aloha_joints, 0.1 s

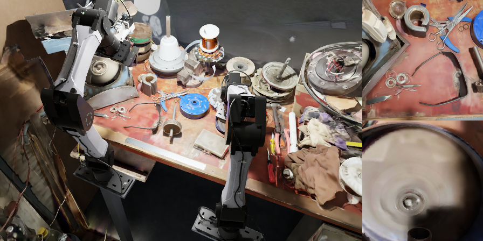R joints 21 109 75 -40 7 23, 388 -99 54, 29 0 -96, -5 -100 -1, 16. L joints 13 76 99 -84 6 12, 276 279 321, 49 2 -87, 0 -100 -2, 92. Camera -400 -253 999, 58 27 -77, 43 -90 0
[0.226, 1.328, 1.733, -1.459, 0.104, 0.209, 1.00, 0.362, 1.899, 1.310, -0.690, 0.122, 0.397, 0.18]

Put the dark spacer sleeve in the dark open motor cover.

[0.226, 1.328, 1.733, -1.459, 0.104, 0.209, 1.00, 0.351, 1.947, 1.296, -0.632, 0.136, 0.409, 0.34]
